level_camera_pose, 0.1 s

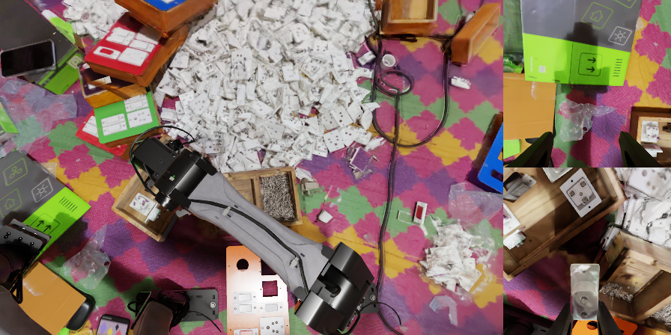R -118 630 99, -10 99 7, 88 5 46, 24. L -440 568 -17, -36 91 19, 47 0 88, 65. Camera 769, 0 97 25, 100 0 0
R471657275490599507588505546024 L390642246464591519547500588065

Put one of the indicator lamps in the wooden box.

R458664276487599509573504568000
